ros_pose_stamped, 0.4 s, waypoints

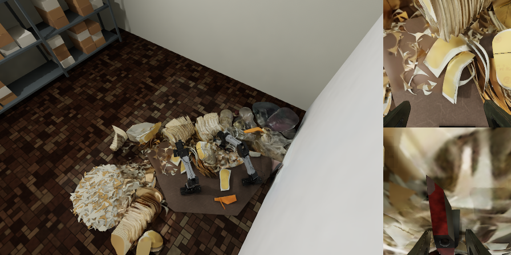R 415 -108 22, -1 0 -100, 78 -63 -1, 44. L 274 360 321, 48 1 -88, 1 -100 -1, 92. Camera -552 382 1973, 55 -8 -83, -15 -99 0
right_pose: {position: {x: 0.4150, y: -0.1076, z: 0.0218}, orientation: {x: -0.903, y: -0.430, z: 0.002, w: 0.003}}
right_gripper: {position: 0.0444}
left_pose: {position: {x: 0.2743, y: 0.3596, z: 0.3210}, orientation: {x: -0.969, y: -0.005, z: -0.247, w: 0.005}}
left_gripper: {position: 0.0921}

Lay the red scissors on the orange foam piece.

right_pose: {position: {x: 0.4092, y: -0.1100, z: 0.0134}, orientation: {x: -0.903, y: -0.430, z: 0.011, w: 0.002}}
right_gripper: {position: 0.0173}
left_pose: {position: {x: 0.2744, y: 0.3596, z: 0.3213}, orientation: {x: -0.969, y: -0.005, z: -0.247, w: 0.005}}
left_gripper: {position: 0.0922}
